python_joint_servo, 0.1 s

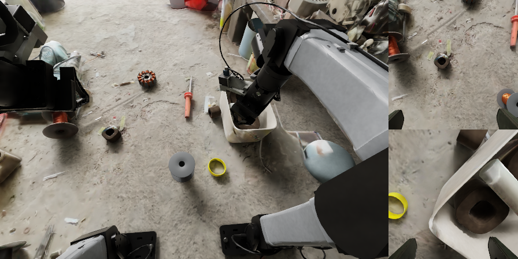R joints -1 96 87 -75 -3 -45, 322 -185 160, 9 5 -99, 71 -71 3, 73. L joints 13 76 97 -83 6 11, 272 232 310, 48 -1 -88, 0 -100 1, 92. Camera 58 -2 550, 49 -6 -87, -7 -100 3
right.servo_j([-0.012, 1.678, 1.512, -1.314, -0.048, -0.794])
right.gripper.move(0.073)
left.servo_j([0.219, 1.324, 1.701, -1.455, 0.108, 0.184])
left.gripper.move(0.092)

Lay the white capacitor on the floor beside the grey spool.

right.servo_j([-0.103, 1.927, 1.846, -1.447, -0.099, -1.393])
